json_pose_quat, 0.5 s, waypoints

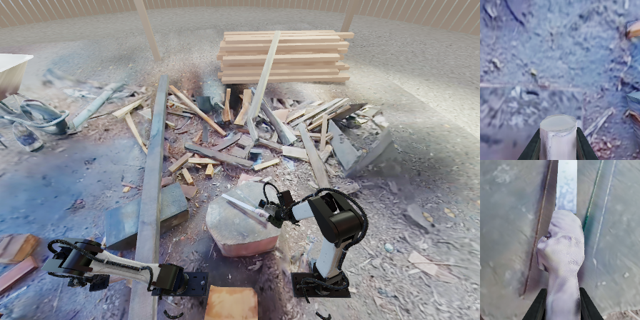R 295 -109 244, 27 43 -86, 89 -46 4, 30. L 27 710 105, -12 38 -92, 96 27 -1, 29. Camera -107 22 1157, 66 2 -75, 1 -100 -2
{"right": {"position": [0.295, -0.109, 0.244], "rotation": [0.119, -0.822, -0.504, -0.236], "gripper": 0.030}, "left": {"position": [0.027, 0.710, 0.105], "rotation": [0.167, -0.593, -0.779, -0.119], "gripper": 0.029}}

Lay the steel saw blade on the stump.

{"right": {"position": [0.280, -0.108, 0.229], "rotation": [0.150, -0.821, -0.509, -0.211], "gripper": 0.000}, "left": {"position": [0.029, 0.715, 0.109], "rotation": [0.165, -0.590, -0.780, -0.129], "gripper": 0.000}}
